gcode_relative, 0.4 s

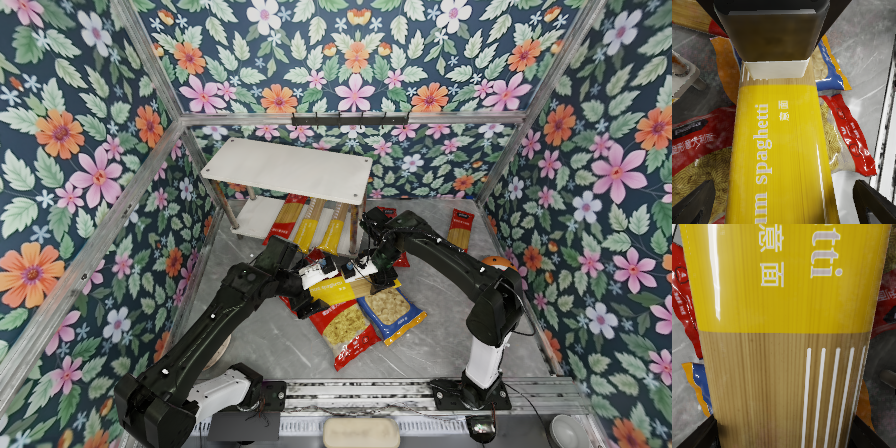R 267 -31 167, -12 31 -94, 94 35 -1, 72. L 212 107 216, 20 -62 -76, -95 -32 1, 92. Camera -108 60 897, 63 0 -78, 0 -100 -1

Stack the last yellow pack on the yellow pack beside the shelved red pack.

T1 G91 G1 X0.2 Y0.3 Z0.1 A0.0 B0.0 C0.0 S32.4
T2 G91 G1 X1.6 Y-7.6 Z-20.8 A2.8 B1.2 C0.3 S94.4
